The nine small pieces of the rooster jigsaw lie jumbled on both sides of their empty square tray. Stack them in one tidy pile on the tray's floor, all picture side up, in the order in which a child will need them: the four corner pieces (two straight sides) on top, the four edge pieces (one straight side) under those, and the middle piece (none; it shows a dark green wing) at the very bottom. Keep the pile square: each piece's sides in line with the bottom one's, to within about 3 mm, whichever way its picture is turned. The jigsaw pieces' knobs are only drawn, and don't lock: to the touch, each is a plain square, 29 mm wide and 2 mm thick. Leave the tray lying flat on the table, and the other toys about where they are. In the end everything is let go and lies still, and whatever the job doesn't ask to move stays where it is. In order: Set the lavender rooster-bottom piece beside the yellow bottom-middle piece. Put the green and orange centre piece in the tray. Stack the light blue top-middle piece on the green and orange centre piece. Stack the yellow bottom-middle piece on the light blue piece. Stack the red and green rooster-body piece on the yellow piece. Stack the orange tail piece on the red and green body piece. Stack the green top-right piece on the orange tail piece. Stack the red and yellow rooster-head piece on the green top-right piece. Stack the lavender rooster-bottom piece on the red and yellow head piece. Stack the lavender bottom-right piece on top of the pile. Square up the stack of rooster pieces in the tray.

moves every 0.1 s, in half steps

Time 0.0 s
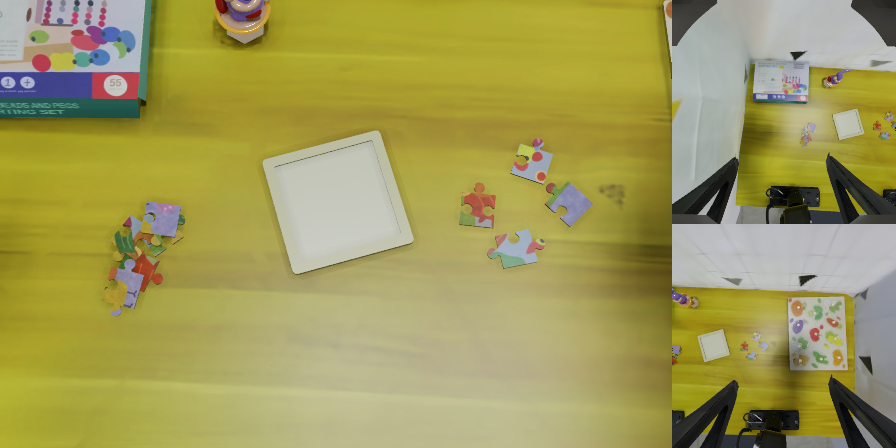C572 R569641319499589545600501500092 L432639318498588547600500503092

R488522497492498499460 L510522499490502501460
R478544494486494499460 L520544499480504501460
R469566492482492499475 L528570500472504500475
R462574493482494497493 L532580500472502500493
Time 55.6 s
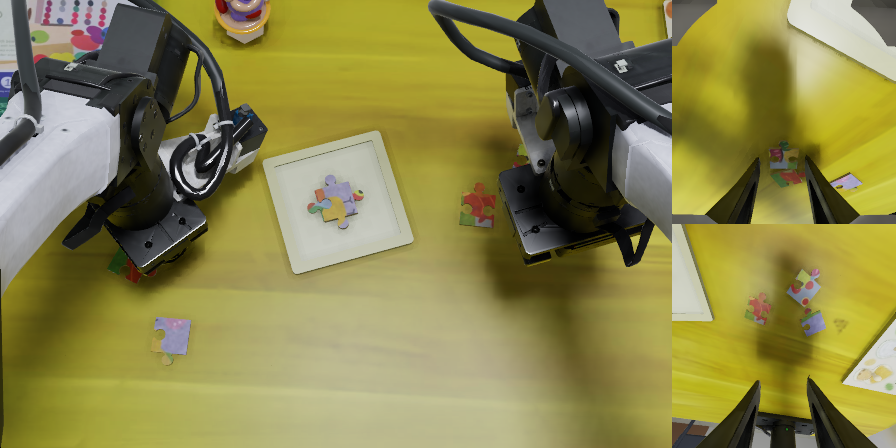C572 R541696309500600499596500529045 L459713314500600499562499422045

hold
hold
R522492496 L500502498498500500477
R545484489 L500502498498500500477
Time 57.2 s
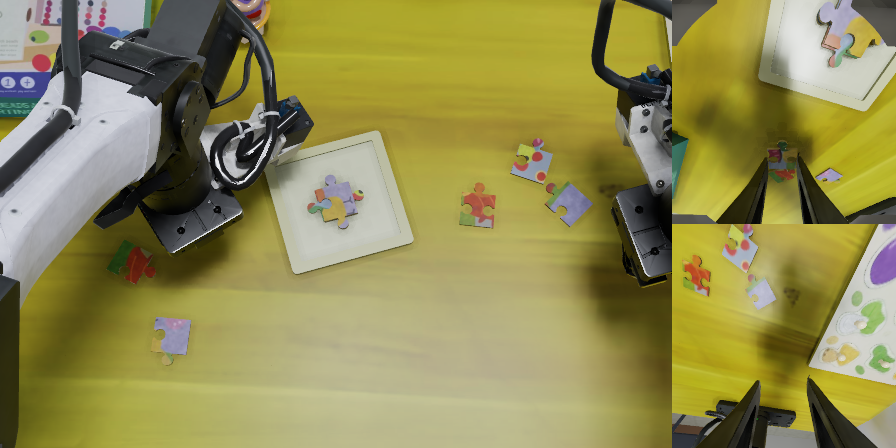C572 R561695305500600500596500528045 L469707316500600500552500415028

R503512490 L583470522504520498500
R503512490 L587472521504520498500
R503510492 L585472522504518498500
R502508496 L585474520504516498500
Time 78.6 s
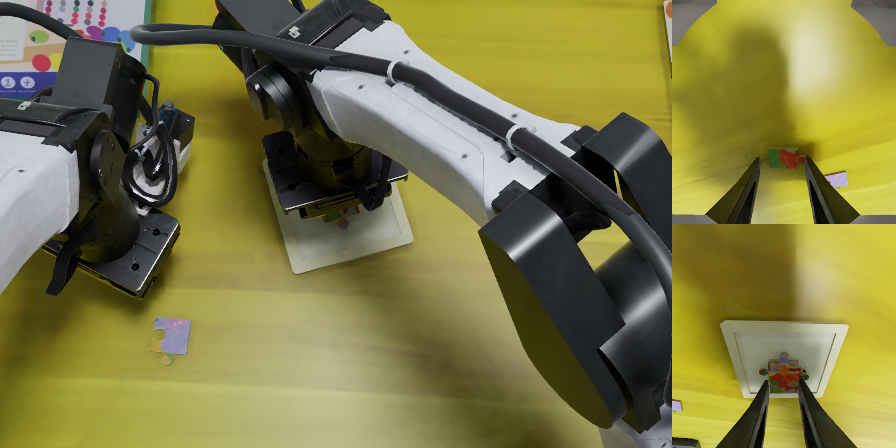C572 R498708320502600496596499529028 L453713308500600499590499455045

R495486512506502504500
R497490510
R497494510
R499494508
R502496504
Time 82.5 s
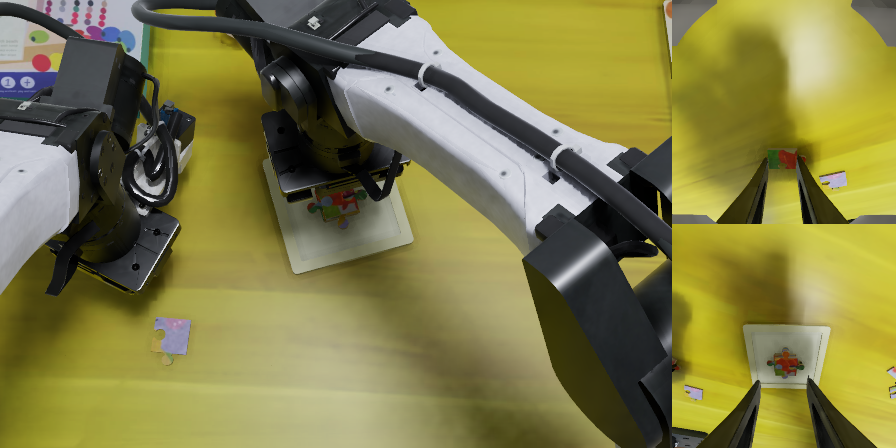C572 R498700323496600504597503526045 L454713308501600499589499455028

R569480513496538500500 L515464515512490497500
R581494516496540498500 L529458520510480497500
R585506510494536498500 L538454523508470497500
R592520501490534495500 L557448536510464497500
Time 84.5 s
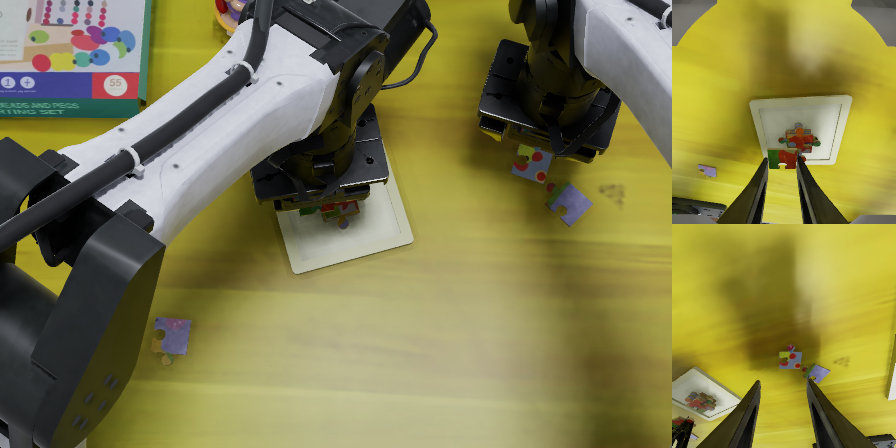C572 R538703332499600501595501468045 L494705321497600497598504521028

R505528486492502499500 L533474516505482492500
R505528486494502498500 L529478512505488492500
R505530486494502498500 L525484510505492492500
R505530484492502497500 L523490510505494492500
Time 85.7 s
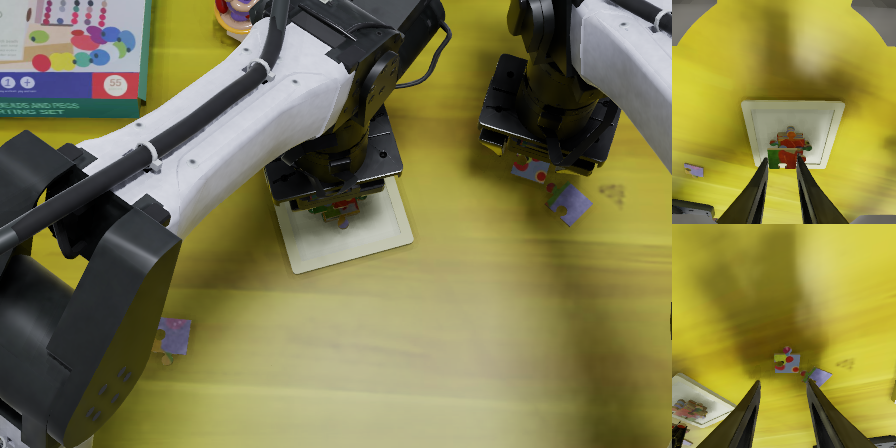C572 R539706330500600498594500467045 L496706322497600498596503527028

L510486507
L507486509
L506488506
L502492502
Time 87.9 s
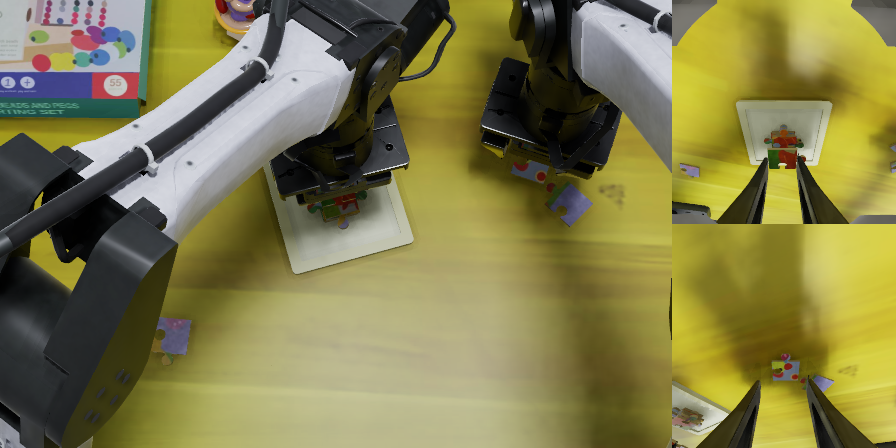C572 R540709330499600498594500466045 L498704323500600500596500527028

R502514500 L503524492
R502514500 L499530490
R502514500 L495532488496504504500
R502510498 L491534483494504506500
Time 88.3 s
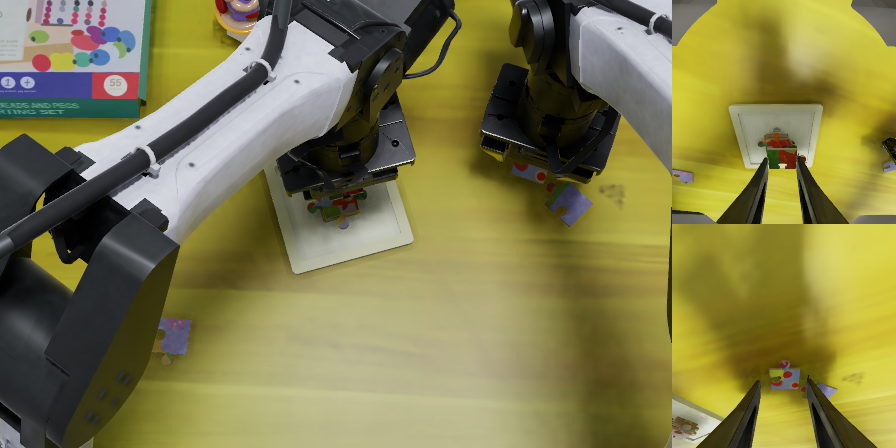C572 R540712330499600498594500466045 L499704324502600502596498527028

R500508498 L490536479492504505500
R500504500 L491534481494504506500
L491532481494504506500
L489530481492504505500
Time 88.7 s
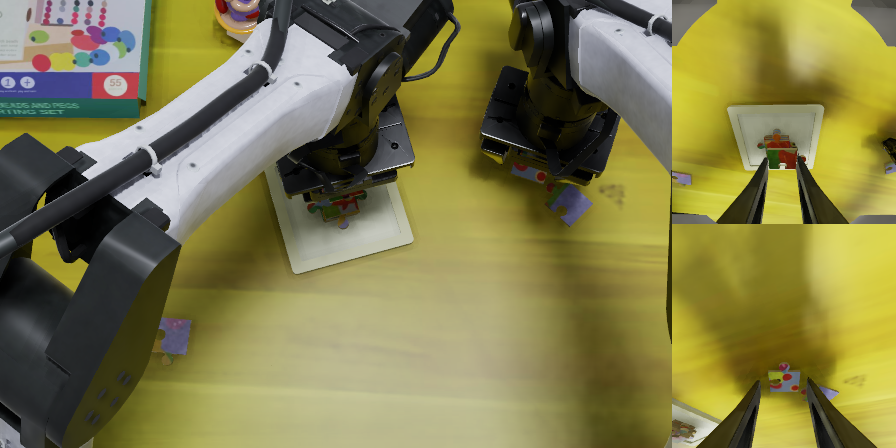C572 R540712330499600498594500466045 L499705324502600502596498527028

L491530481492504505500
L491528481492504505500
L493526485494504506500
L495520490496502504500
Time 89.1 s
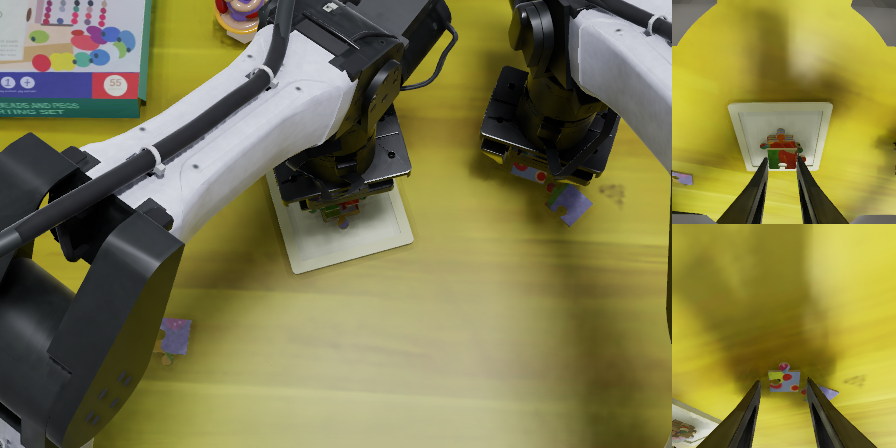C572 R540712330499600498594500466045 L498707322501600501597499526028

L496516494
L496512496
L498508498
hold
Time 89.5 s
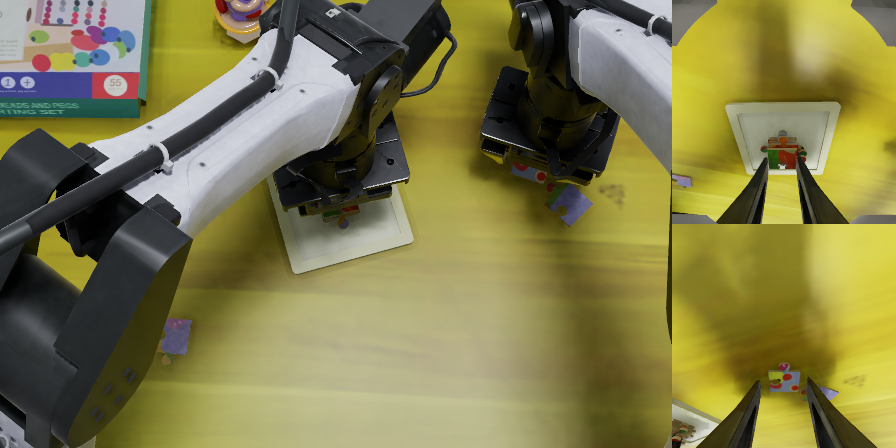C572 R540712330499600498594500467045 L498709322500600499597500525028

hold
hold
hold
R500502500500500500478 L500500500500500500518
R500502500500500500478 L500500500500500500518
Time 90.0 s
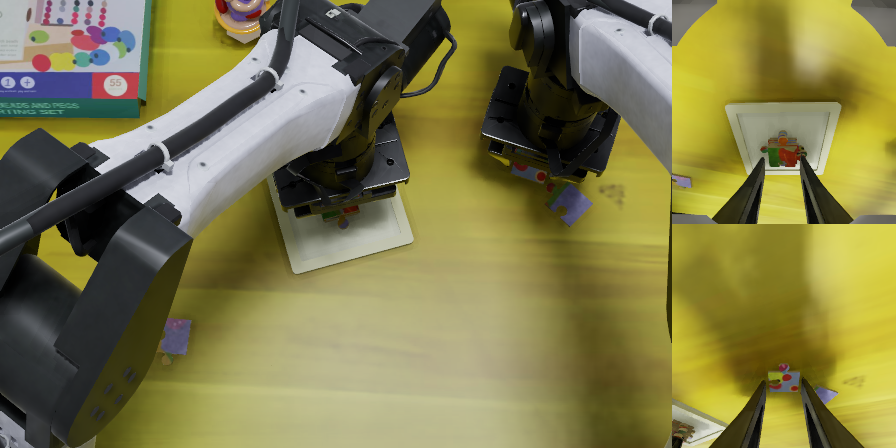C572 R540712330499600498594500467031 L498709322500600499597500525039

R498502500500500500489 L500500500500500500511
R498502498500500500494
R498502498500500500494
R498502498500500500494
R498500498500500500504
R500500498
L502494502
L502488502502500498500
L504478504504500496500
L506468506506500494500
L507456509509500493500
L507444511513500489500
R500494500 L494432500513506491500
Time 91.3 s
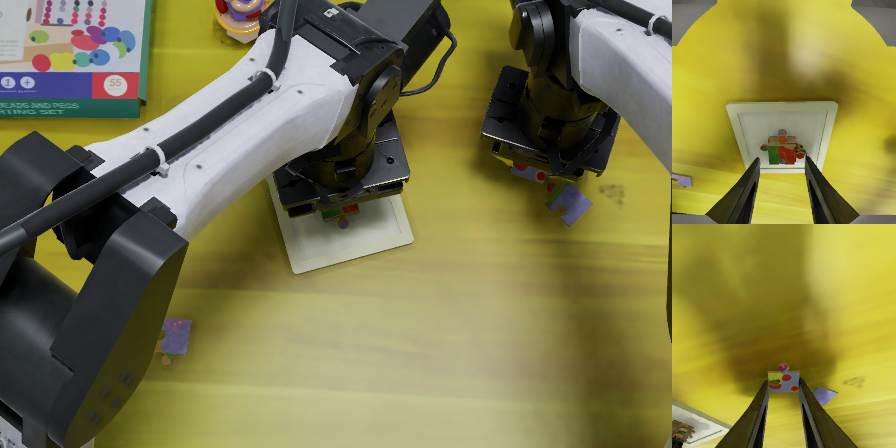C572 R540712330500600498594500467029 L498707322501600501597499525045

R500490502504500500500 L477426484509514493500
R500482506506500500500 L455444465504518496500
R499474508510500501500 L439464453502518498500
R499470510510500501500 L439476457502516500500
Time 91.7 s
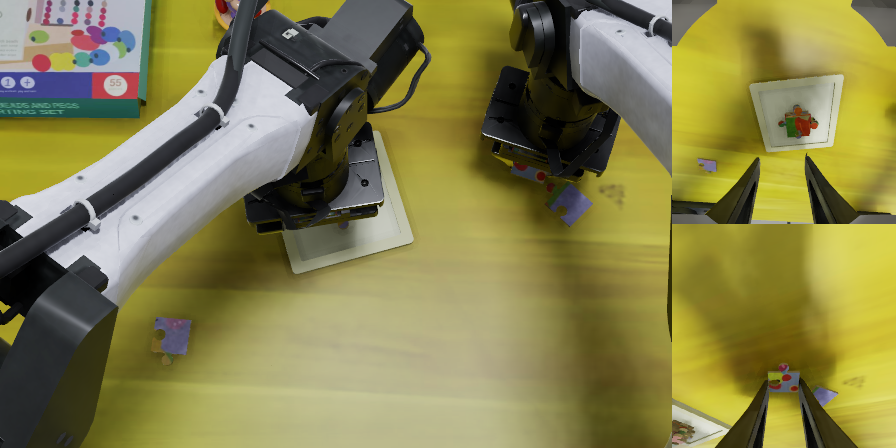C572 R540712330499600499594500467029 L492701315502600501599498516045

R484458505510488501500 L435482459502514500500
R468448502508478501500 L433486457502514500500
R460442501508472501500 L437488461502514498500
R440436504510468501500 L442490468504514498500
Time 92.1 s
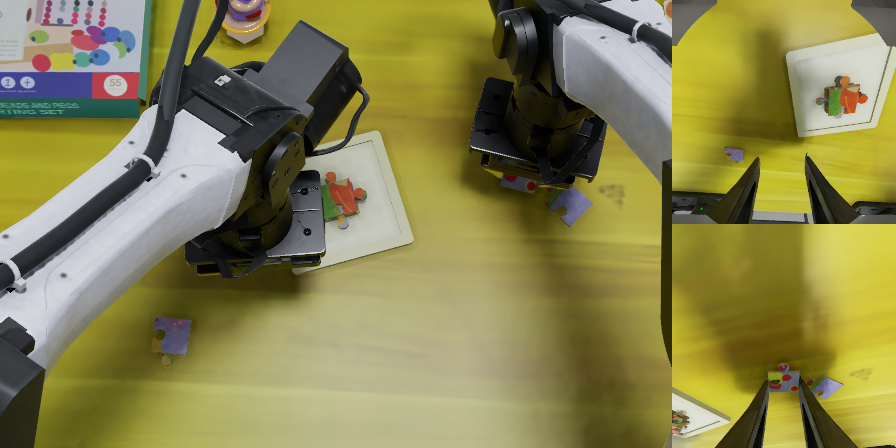C572 R537711327500600496597499476029 L482702306500600498600500509045

R423430510514468503500 L442494468506514498500
R413428510514466503500 L440496465504514498500
R409432505512468503500 L441498463504514498500
R410440503512468505500 L440500465506516498500
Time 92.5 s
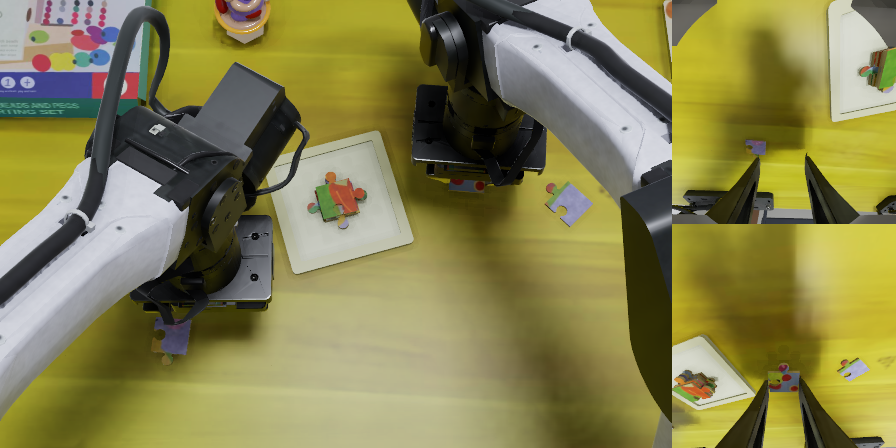C572 R524706325501600496600499493029 L473704298499600497600501501045

R410448501510470505500 L441504463506516498500
R410460497506468502500 L452500474506514498500
R412468497506470502500 L465498483504512498500
R422476496504474502500 L475496492504510498500
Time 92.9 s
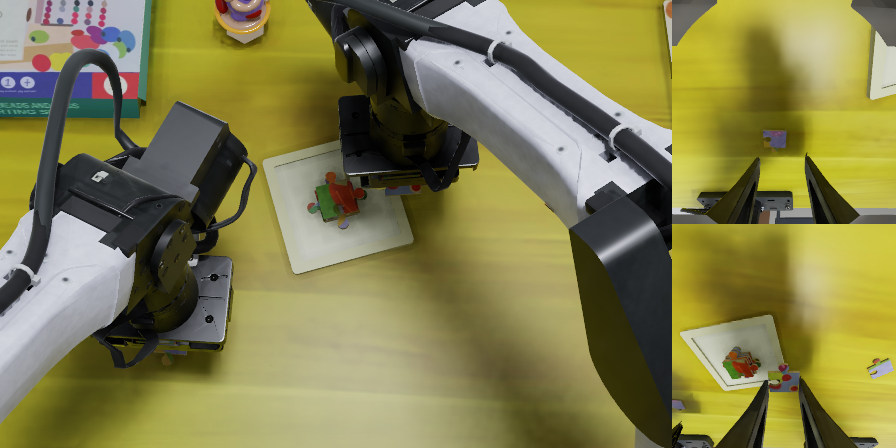C572 R510703323501600497599500510029 L466705292500600497600500494045

R436476497504478500500 L478496494504508498500
R458474505504486502500 L484492499506504498500
R461476507504486502500 L490496503506502498500
R463476507504486502500 L493498508
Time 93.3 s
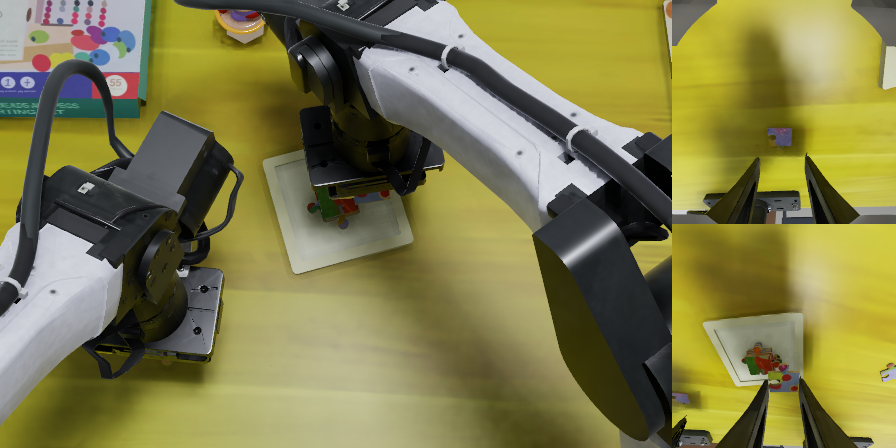C572 R504703322501600497598499518029 L464706291500600497600500490045

R460478505506484502500 L493500508
R464478501504484502500 L494500506
R470476504504486502500 L494500506
R477482508506490502500 L494498506
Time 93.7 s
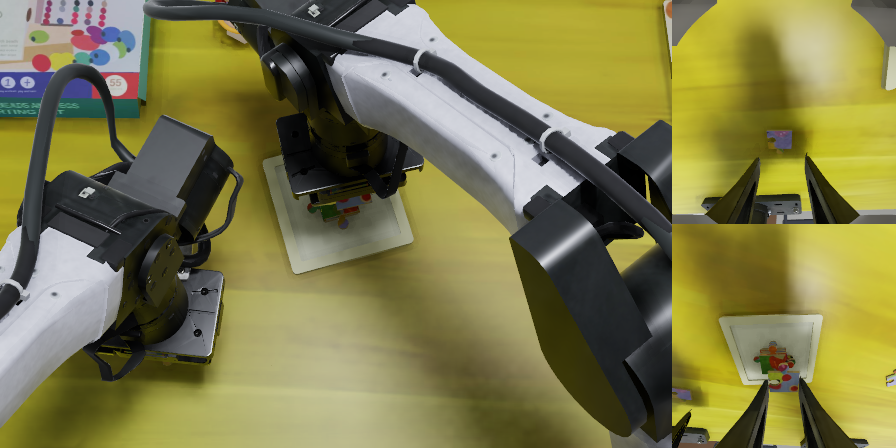C572 R501703321502600496597499524029 L464707291500600497599500490045

R481488509506494502500 L494498506
R485492507504496502500 L494500506
R485494507504496502500 L494500506
R487492507504496502500 L494498506
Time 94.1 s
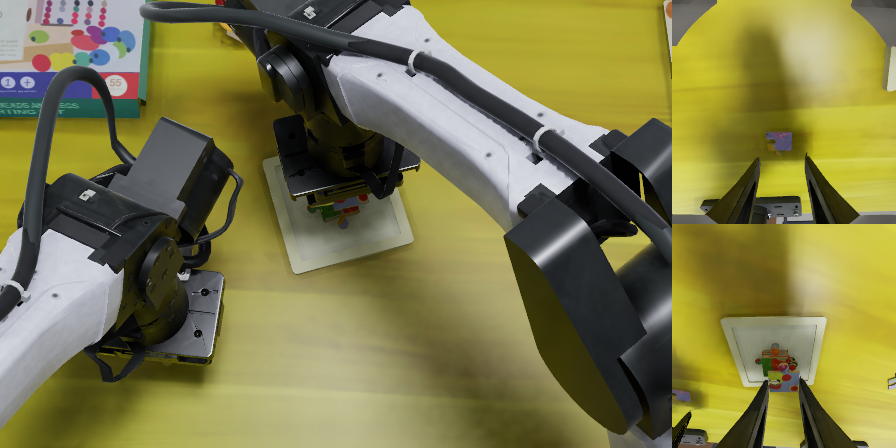C572 R500704321502600496597499525029 L464708291500600498599500490045

R488490505 L494496506
R490488503 L494496506
R490488503 L494496506
R490488503 L496496506
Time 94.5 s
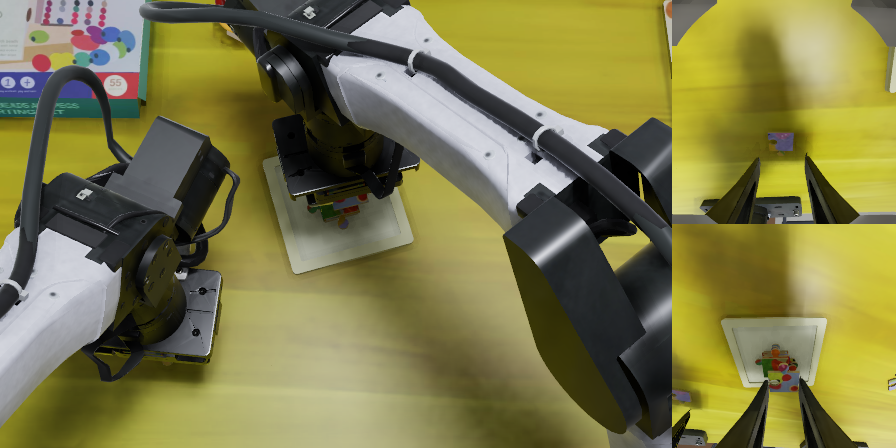C572 R500704321502600496597499525029 L464708291500600498600500491045

R490488503 L498496504
R490488505 L498496504
R492488505 L498496504
R493488508 L500496504
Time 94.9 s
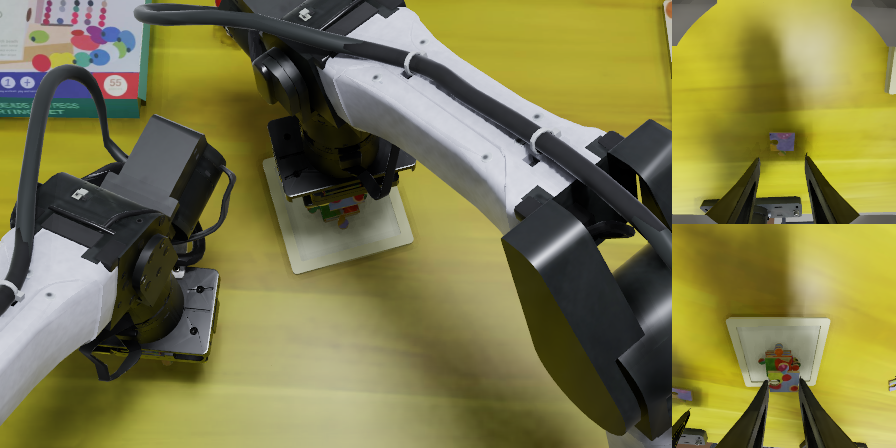C572 R499704321501600497596500526029 L464707292500600498600499492045

R496492506
R498494504
hold
hold
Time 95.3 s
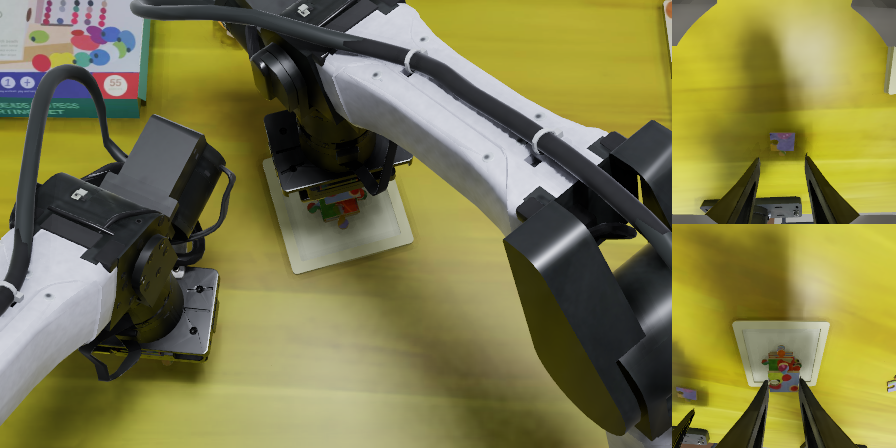C572 R498703322500600498596500527029 L464707292500600498600500492045

hold
hold
R498508496 L500508502
R496514494 L500516502
R499518492 L498522498
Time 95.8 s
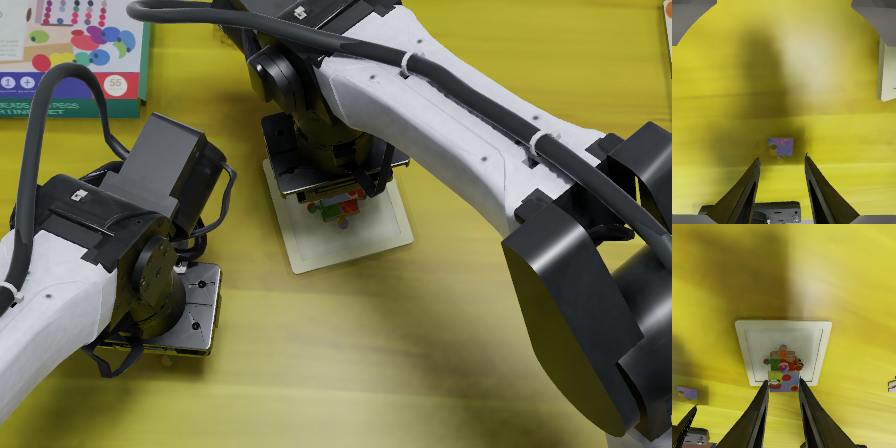C572 R498703322500600499596500527029 L464708293501600501600499491045

R501520492 L495522492494500504500
R505524490 L495524492494500504500
R507528488 L495526492494500504500
R511532487496502496500 L495526488494500504500
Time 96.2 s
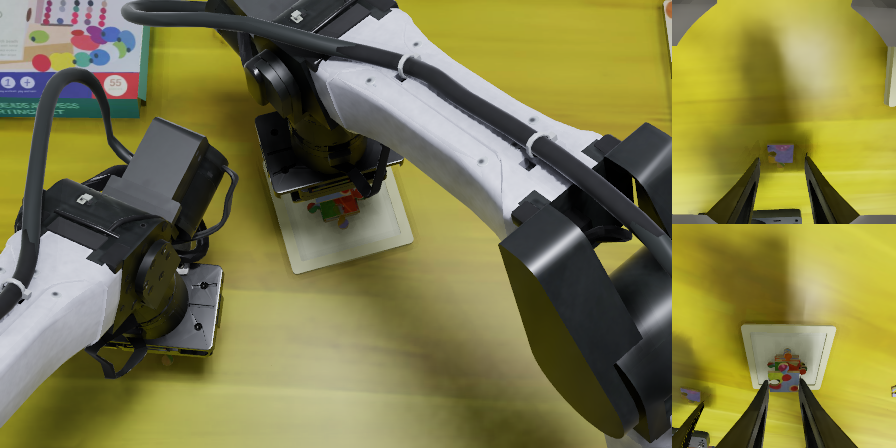C572 R496703323499600500596501528029 L464710294501600502600499491045

R511532487494502496500 L495524488494500504500
R513530487494502496500 L495522488494500502500
R511526487494502496500 L495518488494500502500
R511524487494502496500 L495514488492500503500
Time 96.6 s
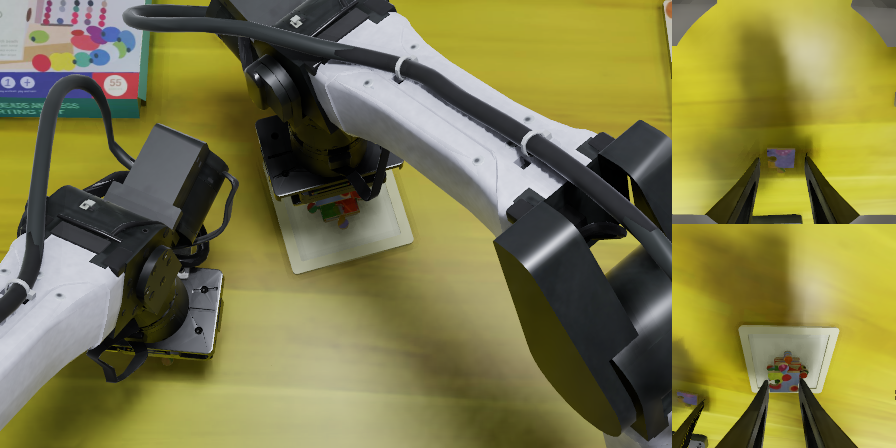C572 R496705323499600500596501528029 L464712293501600502600499491045

R513522487496502496500 L497512490492500501500
R511522487496502496500 L497510490494500502500
R511520487496502496500 L497508492
R511518489496502496500 L497508492
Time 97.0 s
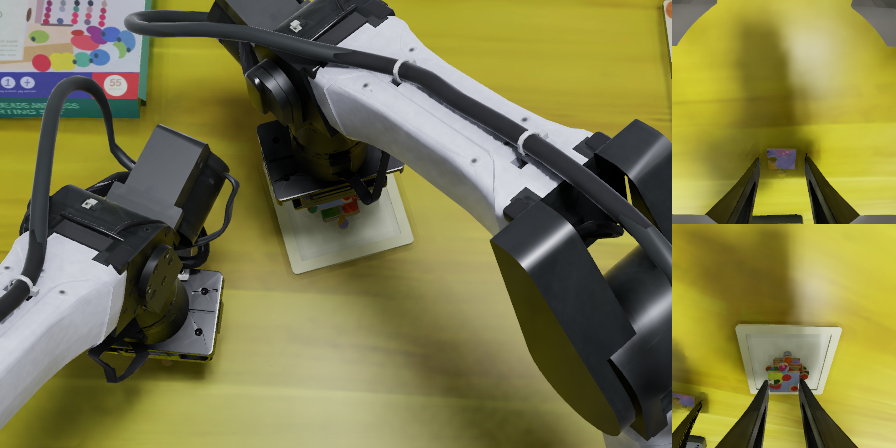C572 R497706322500600499596501528029 L464712293500600501600500491045

R509514491 L498506494
R506508494 L498504496
R504506498 L500502496
L500502496
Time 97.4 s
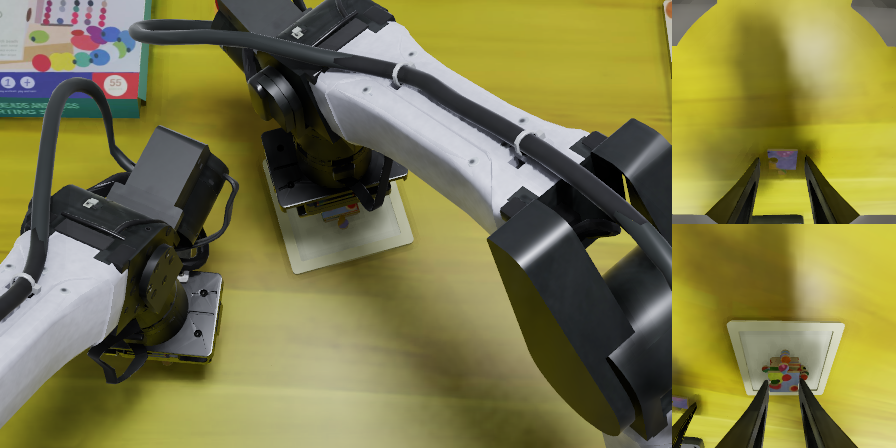C572 R498707321500600498596500527029 L463713293500600500600500491045

L500502496
L500502496
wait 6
R500500500500500500517 L498502498498500502477
R500498500500500500517 L498502498498500502477
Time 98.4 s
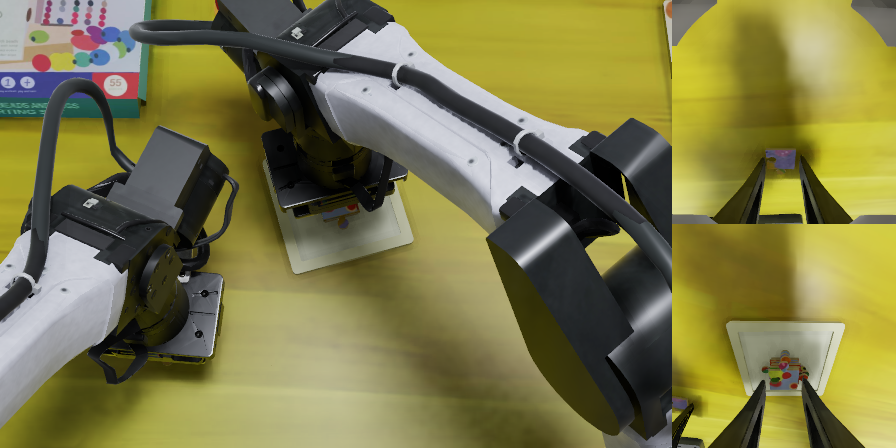C572 R498707321501600498596500527040 L464713292501600499600499491031

R500498500500500500511 L496502500500500502489
R500500500 L496502500500500502495
L496502500500500502495
L496502500500500502495
L496502500500500502505
hold
R500492502
R498488504502500502500
R496478506506500504500
R496468506508500507500
R493456508511500509500
R493444510513500511500
R513434509511490511500 L498496502502500500500
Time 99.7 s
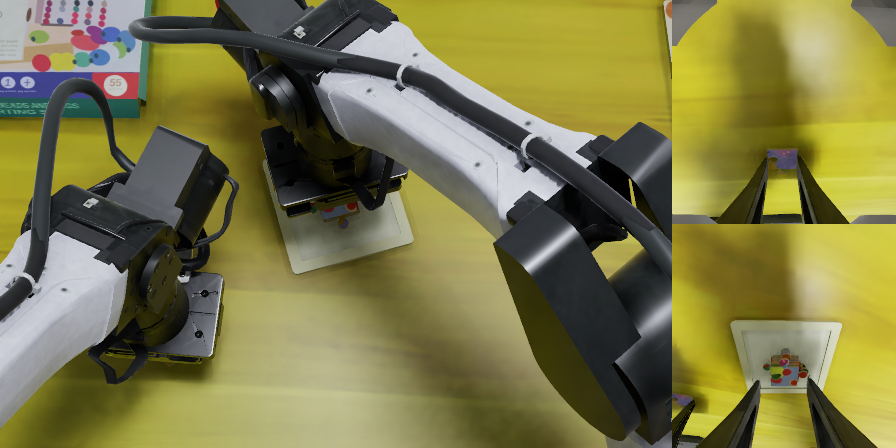C572 R497705321499600500596501527045 L464713292501600499600499491028

R536430507510480507500 L500490504504500498500
R562444503506472504500 L503482508508500497500
R582460504504472502500 L505476510513500493500
R584472502502472502500 L507470515515500491500
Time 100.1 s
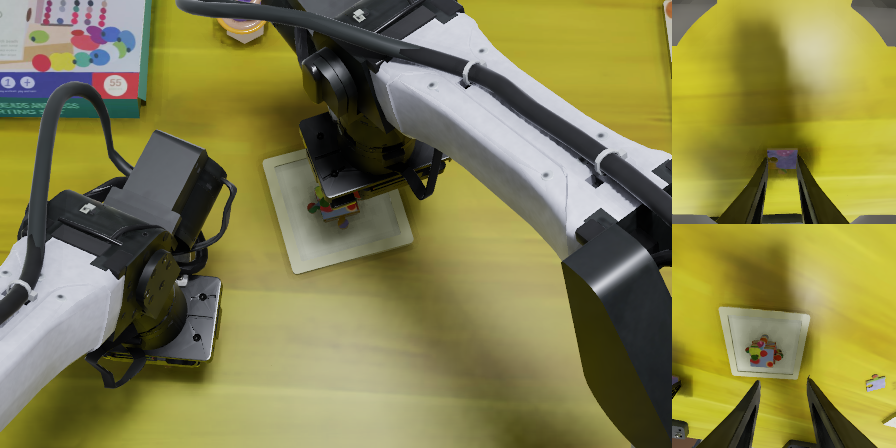C572 R507700322498600501593501536045 L464712292501600500600499491028

R582478500502470502500 L522460528513494493500
R582482498502468502500 L533456539508488495500
R578484500502470502500 L542452549506482494500
R576486502504468502500 L563448567508480495500
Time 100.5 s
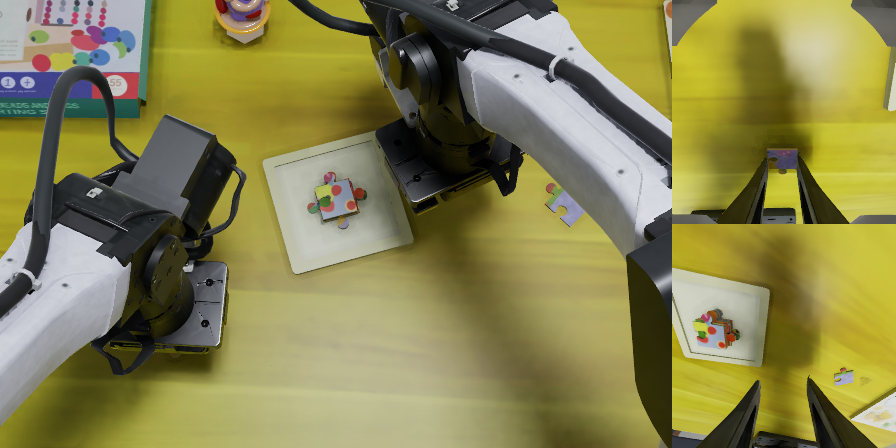C572 R521701321501600498589500546045 L466710294501600500600499496028

R574490504504468504500 L573448572508478495500
R576492504504468504500 L582448578508476495500
R576494504506468504500 L582450578508476497500
R576496504506468502500 L584456578508474497500
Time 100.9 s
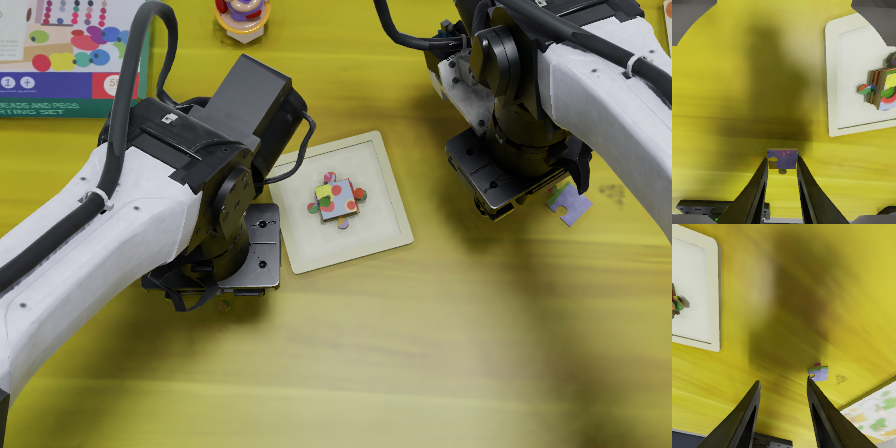C572 R535704321501600496583501555045 L476706304499600498600501505028

R576496504506468502500 L585458576508474495500
R560494504506470502500 L585462576508474495500
R544490505506472502500 L581464572508476495500
R530486506506476502500 L575468564508480495500
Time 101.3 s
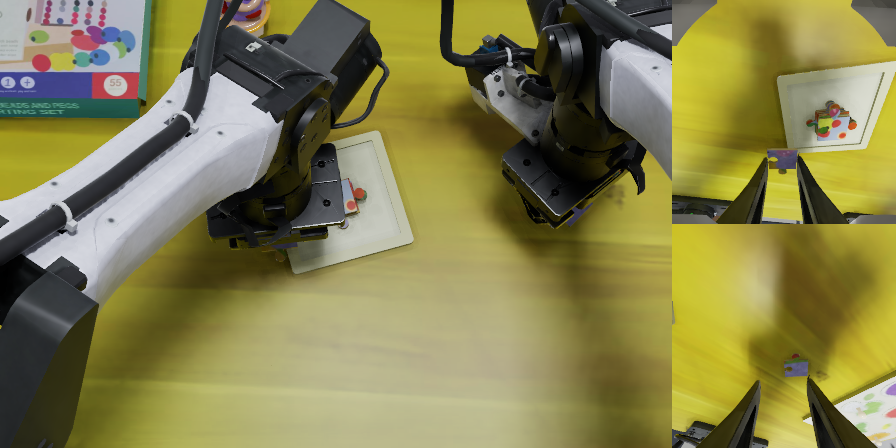C572 R544706321502600494577502564045 L487704314498600497599502516028

R524486506508480503500 L564468555508482495500
R518484505508486503500 L547470540508486495500
R510486505508490503500 L543470537508488495500
R506488506508494503500 L542472533506488494500
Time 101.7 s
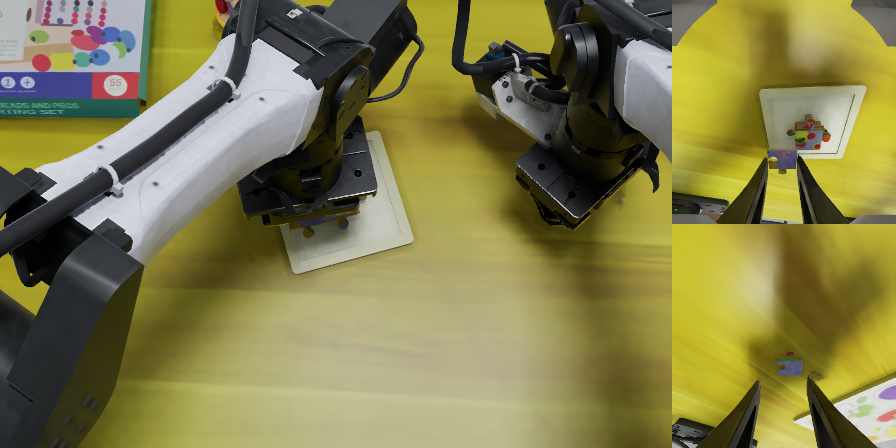C572 R546707321502600495573502569045 L492704318497600496597503522028

R504490506508496503500 L543474535506488494500
R504490504506498502500 L540474531506490494500
R504488504506498502500 L538472529509492493500
R504490504506498502500 L534478525509494493500
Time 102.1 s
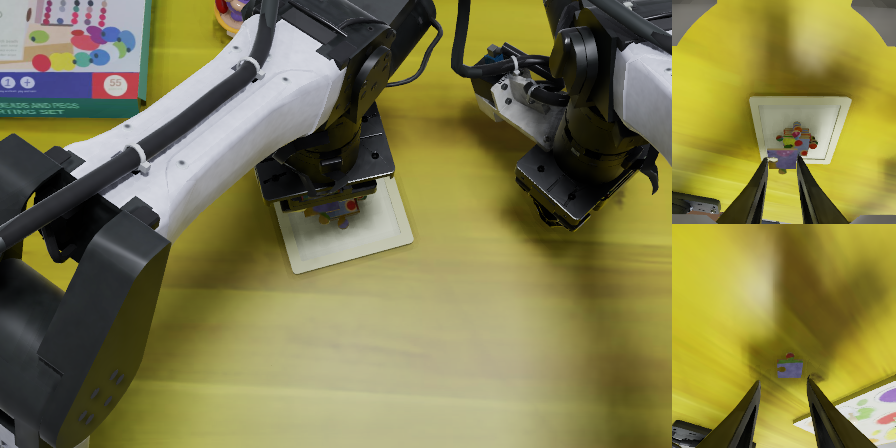C572 R546707321502600495572502569045 L494704321497600496596504526028

R504490504506498502500 L529484518509496493500
R504492504506498502500 L527490516509498493500
R504490504 L525488516509498493500
R504490504 L523488514506500494500
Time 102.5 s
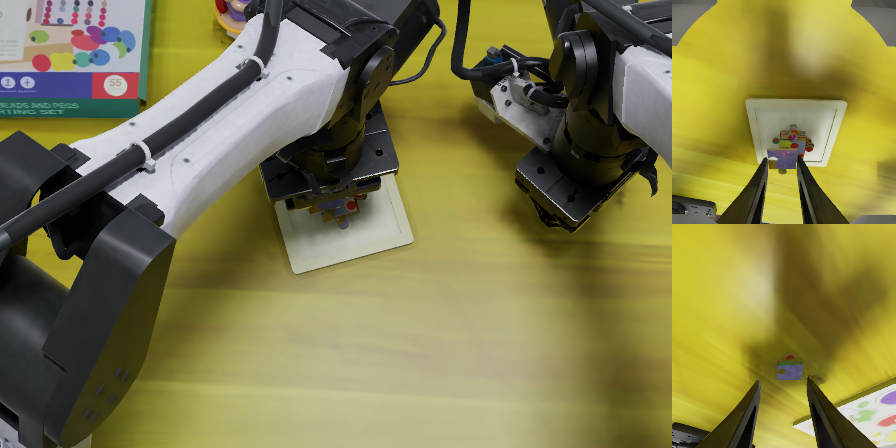C572 R546708321501600496572502569045 L495705321497600497596503527028

R504488504 L519486509504500494500
R504488504 L519486509504500494500
R504488504 L521482510506500494500
R504488504 L521482510506500494500
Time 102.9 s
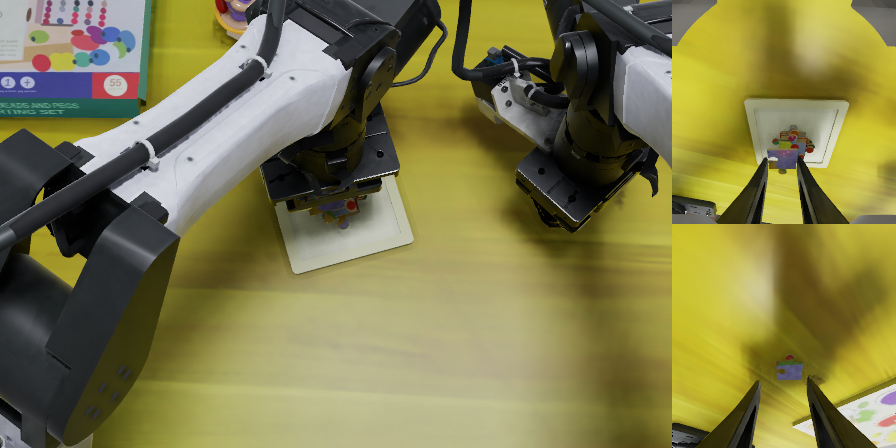C572 R547708321501600496572502570045 L495706321497600496596504527028

R504486504 L519482511506500494500
R502488504 L515482513506498494500
R500492504 L511486511504498494500
R498496502 L508490507
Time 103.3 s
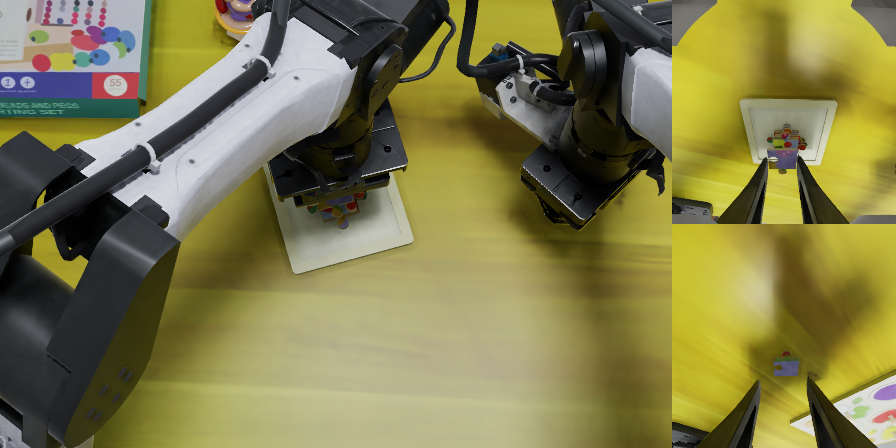C572 R547707322501600498571501570045 L497704322498600498596502528028

L506494504
L504494502
L502496500
L502496500
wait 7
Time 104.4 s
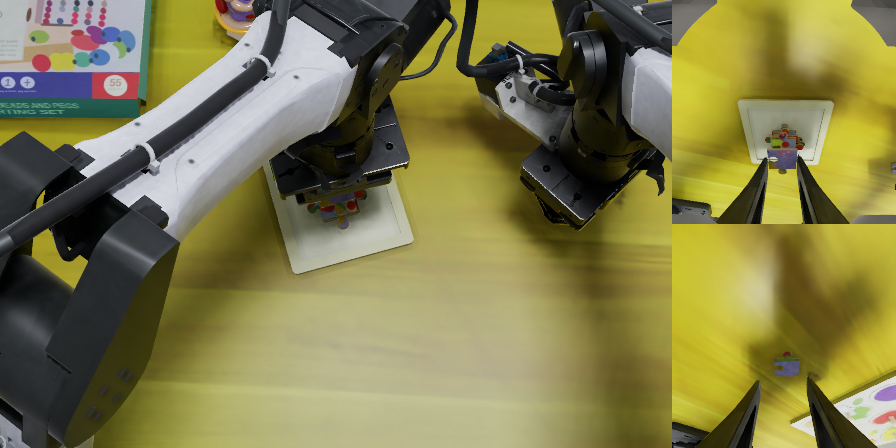C572 R547707321501600498571501570045 L497704323499600499596501528028

hold
hold
hold
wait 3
R504508500 L500506498
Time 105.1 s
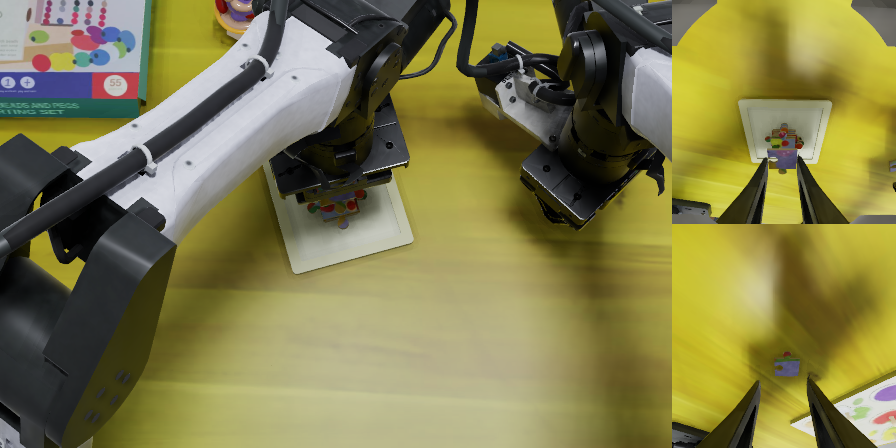C572 R547707322501600498571501570045 L498703323500600499596501528028

R506516500 L502512498500502502500
R508522499 L502516494
R509526493 L501518490
R507530486494498498500 L499522488
